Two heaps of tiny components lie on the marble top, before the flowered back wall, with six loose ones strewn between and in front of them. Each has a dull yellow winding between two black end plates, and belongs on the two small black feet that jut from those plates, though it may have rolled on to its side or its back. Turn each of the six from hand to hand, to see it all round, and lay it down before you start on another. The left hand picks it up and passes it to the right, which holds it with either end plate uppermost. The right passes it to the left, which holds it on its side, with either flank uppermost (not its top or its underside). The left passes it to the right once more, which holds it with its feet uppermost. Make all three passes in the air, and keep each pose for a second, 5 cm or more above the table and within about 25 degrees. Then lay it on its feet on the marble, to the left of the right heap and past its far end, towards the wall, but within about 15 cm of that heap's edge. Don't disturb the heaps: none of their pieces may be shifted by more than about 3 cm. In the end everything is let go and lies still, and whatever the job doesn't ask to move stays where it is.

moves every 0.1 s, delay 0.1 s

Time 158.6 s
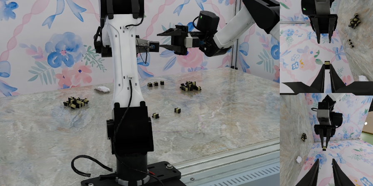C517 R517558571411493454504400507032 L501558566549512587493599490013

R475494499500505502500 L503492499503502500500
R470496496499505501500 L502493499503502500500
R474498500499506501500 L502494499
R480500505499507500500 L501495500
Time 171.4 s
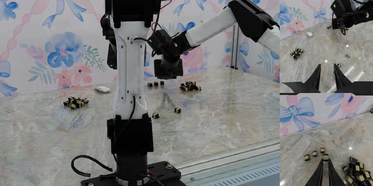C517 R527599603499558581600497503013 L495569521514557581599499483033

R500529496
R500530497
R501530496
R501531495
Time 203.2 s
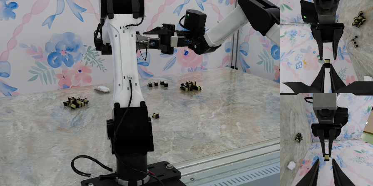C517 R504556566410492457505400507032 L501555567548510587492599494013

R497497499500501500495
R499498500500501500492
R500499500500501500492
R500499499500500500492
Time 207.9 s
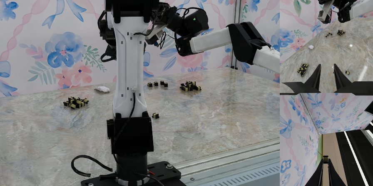C517 R505527578423446465549486414012 L496565528520549585594515469032

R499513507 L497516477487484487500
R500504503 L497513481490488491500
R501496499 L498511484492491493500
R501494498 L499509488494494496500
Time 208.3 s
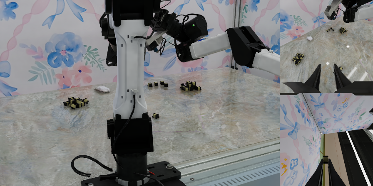C517 R505531580422446467547484413012 L495568523516555582598502480032

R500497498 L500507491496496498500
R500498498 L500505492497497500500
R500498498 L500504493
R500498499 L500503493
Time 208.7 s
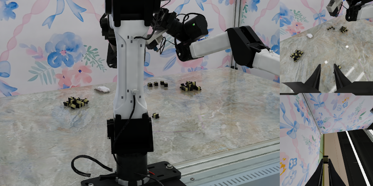C517 R505531580422446467547484413013 L495569523515556581598499482032

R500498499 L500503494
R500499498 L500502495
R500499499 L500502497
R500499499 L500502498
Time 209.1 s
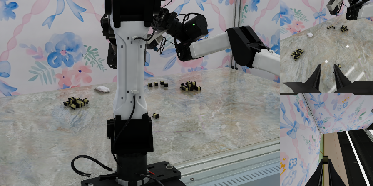C517 R505531580423446467547484413013 L495569521514557581599500483032

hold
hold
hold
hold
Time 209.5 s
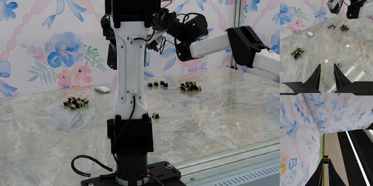C517 R505531580423446467547484413013 L495570521513558581599500484032

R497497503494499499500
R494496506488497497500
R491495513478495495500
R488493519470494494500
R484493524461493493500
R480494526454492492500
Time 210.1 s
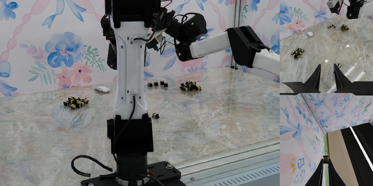C517 R503531585421443477549464421013 L495570521513558581599500484032

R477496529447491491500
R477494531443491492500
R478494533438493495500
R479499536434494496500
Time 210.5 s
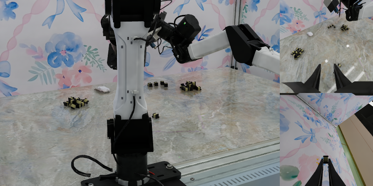C517 R495536594416446501548424456013 L495570521513558581599500484032

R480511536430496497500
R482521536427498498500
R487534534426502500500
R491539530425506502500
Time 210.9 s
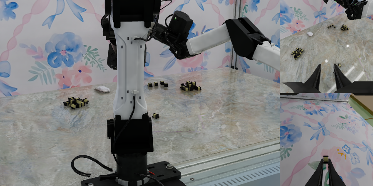C517 R489544604413463533544411515013 L495570521513558581599500484032

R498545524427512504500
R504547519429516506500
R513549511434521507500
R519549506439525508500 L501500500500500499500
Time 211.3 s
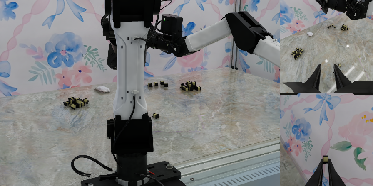C517 R489562610421498561550440562013 L495570521513558581599500484032

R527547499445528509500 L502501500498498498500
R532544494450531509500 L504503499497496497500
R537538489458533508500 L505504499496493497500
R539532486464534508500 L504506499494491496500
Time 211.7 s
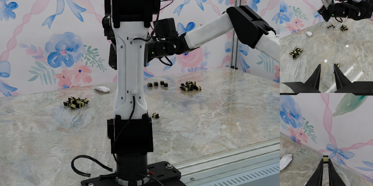C517 R498581610443532575572475565013 L497570521514558580599498485032

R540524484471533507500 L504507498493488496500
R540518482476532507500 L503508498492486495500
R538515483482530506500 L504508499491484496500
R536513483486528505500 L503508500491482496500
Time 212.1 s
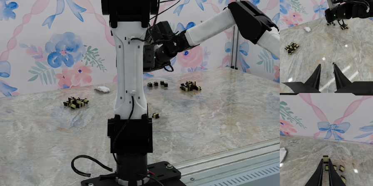C517 R510592605467552579590491543013 L501572519510563577599492494032

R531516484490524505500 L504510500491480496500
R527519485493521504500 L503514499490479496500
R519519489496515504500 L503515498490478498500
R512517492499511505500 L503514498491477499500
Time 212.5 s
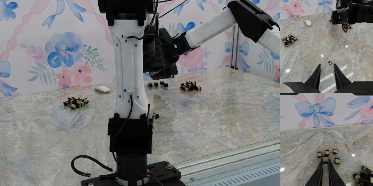C517 R519600601485560579597493524013 L506575519502568573599487509032

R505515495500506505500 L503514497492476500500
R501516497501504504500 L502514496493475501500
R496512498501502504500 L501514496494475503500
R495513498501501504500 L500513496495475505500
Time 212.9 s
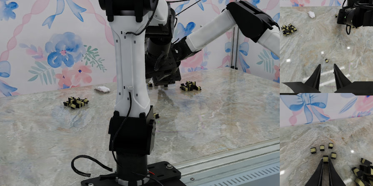C517 R521603600488560579598495519013 L511578518492573568596487525032

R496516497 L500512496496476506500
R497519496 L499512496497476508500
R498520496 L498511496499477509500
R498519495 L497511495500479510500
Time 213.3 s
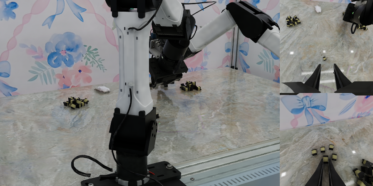C517 R521603601487559580598497518013 L516582517477574563589491544032

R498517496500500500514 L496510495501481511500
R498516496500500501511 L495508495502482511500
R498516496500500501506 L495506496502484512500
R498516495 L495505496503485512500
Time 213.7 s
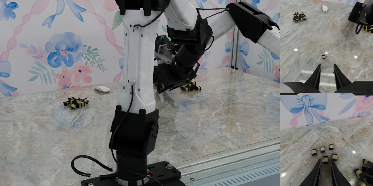C517 R521604601487558580598497518024 L520585516464571560583495556032

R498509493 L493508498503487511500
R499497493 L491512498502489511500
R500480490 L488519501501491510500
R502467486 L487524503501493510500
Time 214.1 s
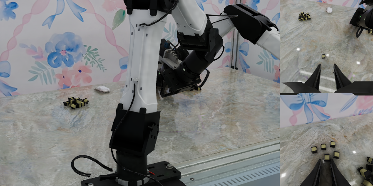C517 R520607599487558581598497517023 L520589516455568558578497563032

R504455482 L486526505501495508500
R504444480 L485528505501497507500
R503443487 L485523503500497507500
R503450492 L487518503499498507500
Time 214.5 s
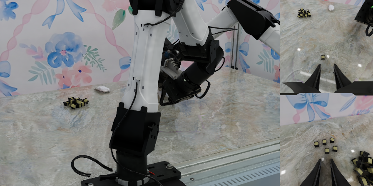C517 R520599593487560579598496519023 L520596517454566559577496564032

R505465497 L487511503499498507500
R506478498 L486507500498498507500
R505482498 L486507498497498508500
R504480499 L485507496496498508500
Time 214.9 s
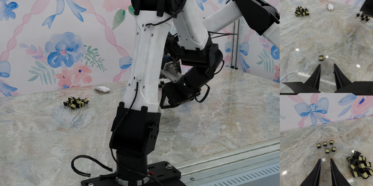C517 R521596593487560579598496519023 L521597519455565561577494564032

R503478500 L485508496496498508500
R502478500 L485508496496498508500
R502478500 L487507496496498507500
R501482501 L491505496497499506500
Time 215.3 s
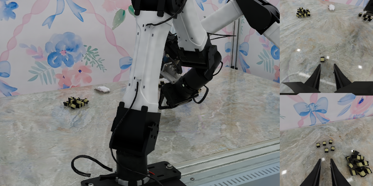C517 R521593592487560579598496519023 L518599518451564559576498565032

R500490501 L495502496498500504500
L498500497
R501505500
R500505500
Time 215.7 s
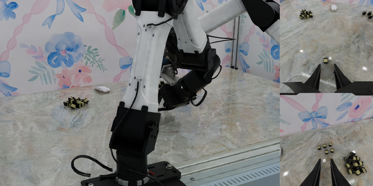C517 R521589592486558580598498518023 L517599518448563558576502565032

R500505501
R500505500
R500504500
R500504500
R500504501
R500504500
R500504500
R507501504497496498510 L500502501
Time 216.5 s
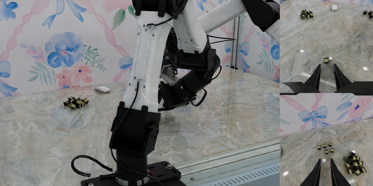C517 R521589592486558580598498518023 L516599517448563557576502565032

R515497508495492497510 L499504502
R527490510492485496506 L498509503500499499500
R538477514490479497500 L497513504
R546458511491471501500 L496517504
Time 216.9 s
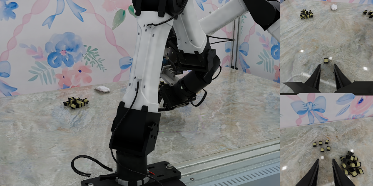C517 R531594595485567573596493526032 L516600518448563557576503565032

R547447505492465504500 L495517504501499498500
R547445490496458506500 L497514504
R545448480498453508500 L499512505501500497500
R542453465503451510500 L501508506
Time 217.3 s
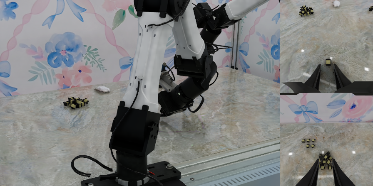C517 R553579598466571561587499550032 L514604518447563557575503566032

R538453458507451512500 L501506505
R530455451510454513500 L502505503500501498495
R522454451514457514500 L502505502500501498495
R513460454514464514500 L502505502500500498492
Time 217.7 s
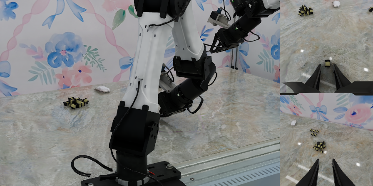C517 R571568589440564548565503576032 L514604518447563557575502566028

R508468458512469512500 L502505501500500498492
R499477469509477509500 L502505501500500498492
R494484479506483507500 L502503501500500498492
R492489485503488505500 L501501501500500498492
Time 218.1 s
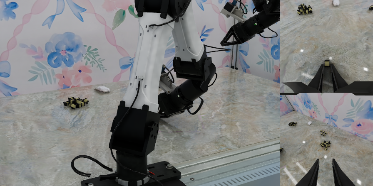C517 R574562582427556540548501588032 L515606519448564557575501566017

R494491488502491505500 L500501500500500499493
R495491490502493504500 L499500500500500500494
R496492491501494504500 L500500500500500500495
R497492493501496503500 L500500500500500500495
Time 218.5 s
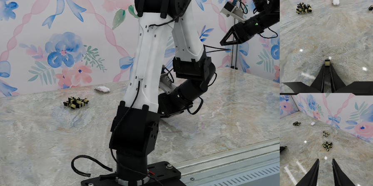C517 R573562580425554537545501590032 L515606519449564557575501566012

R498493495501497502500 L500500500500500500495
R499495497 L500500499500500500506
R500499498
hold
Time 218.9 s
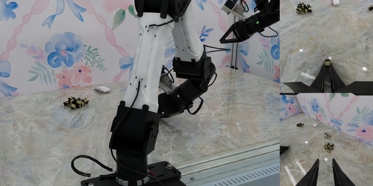C517 R572559579422552535541501591032 L515606519449564557575501566012

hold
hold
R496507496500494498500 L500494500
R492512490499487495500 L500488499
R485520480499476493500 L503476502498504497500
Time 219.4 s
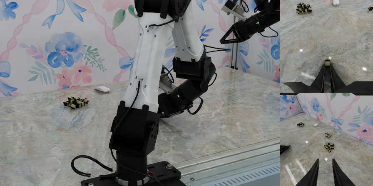C517 R572560577421553532538500593032 L515606519449564557575501566012

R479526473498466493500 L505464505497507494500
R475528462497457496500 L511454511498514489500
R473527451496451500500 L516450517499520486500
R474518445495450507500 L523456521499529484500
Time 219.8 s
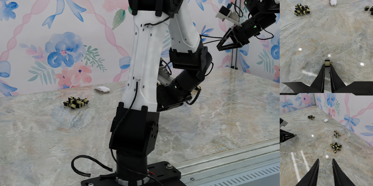C517 R567567571419558503504499600032 L515597520459570559580496560012

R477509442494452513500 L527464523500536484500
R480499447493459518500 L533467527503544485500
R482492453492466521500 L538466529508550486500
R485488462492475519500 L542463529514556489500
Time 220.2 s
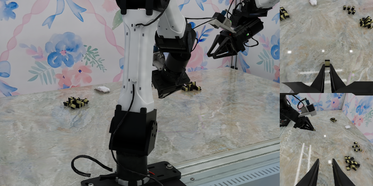C517 R560569561418549470465498594032 L519591525487576564592486536012

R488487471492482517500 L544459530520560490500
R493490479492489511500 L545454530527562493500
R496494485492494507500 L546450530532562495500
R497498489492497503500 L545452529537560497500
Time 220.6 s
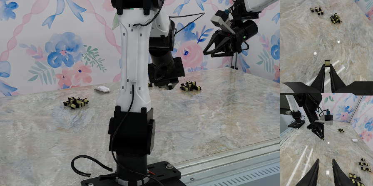C517 R557566554418536455449491585032 L527585533533566567594474478012

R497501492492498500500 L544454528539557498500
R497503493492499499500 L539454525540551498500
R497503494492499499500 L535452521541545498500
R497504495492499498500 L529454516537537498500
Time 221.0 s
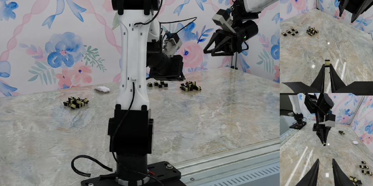C517 R557565553418533453448492585032 L536580540566548558572484433012

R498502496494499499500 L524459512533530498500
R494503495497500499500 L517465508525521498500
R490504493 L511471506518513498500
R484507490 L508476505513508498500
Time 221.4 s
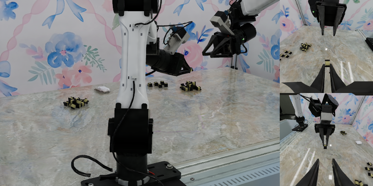C517 R555567551419531450447498585032 L540576542578536551556497417012

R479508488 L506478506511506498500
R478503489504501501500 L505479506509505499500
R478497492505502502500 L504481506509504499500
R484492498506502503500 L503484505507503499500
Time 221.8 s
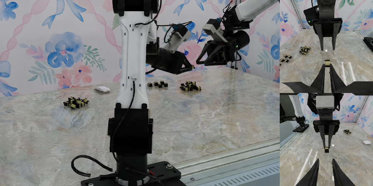C517 R549572545421532447445502584032 L541572542580533550553502415012

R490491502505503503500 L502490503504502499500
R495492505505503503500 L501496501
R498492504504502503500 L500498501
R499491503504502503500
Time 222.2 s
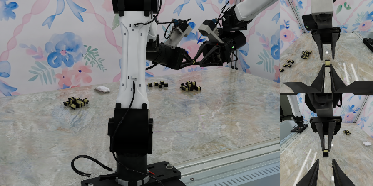C517 R547572545420532449446501584032 L542570543581530550551505414012

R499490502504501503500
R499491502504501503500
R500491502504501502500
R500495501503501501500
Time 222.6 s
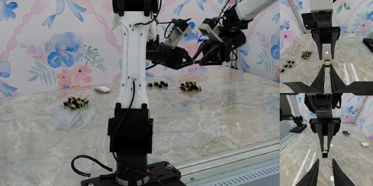C517 R546570546419532450447498585032 L542570543581530550551505414012

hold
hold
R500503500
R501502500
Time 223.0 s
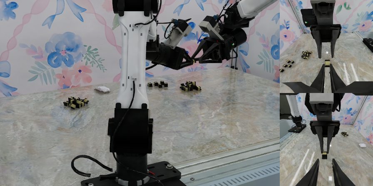C517 R546569546419532451448496585032 L542570543581530550551505414013

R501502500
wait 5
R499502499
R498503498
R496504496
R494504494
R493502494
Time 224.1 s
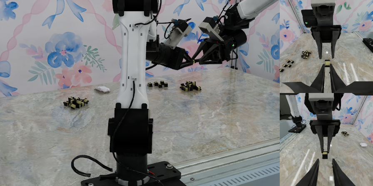C517 R546571545419532451448498585032 L542570543581530550551504414013

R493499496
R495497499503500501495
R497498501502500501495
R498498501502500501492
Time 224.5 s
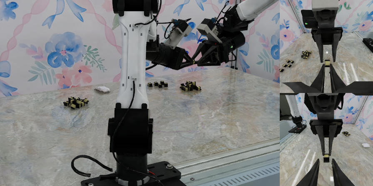C517 R545571543419531451448499585028 L542570543581530550551504414013

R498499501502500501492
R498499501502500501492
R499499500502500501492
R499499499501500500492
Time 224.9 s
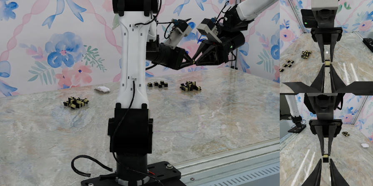C517 R544571544419531451448497585017 L542570543581530550551504414013

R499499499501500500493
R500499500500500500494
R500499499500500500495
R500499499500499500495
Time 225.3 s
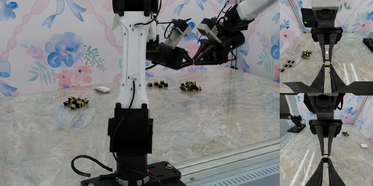C517 R544571544419532451448496585012 L542570543581530550551504414013

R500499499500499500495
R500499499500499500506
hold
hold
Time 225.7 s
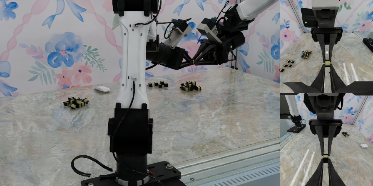C517 R544571544419532451448496585012 L542570543581530550551504414013

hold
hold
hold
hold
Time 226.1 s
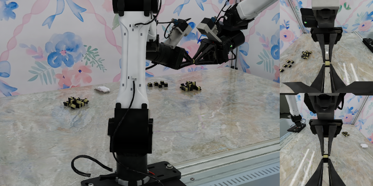C517 R545571544419533451447496585012 L542570543582530549551504414013

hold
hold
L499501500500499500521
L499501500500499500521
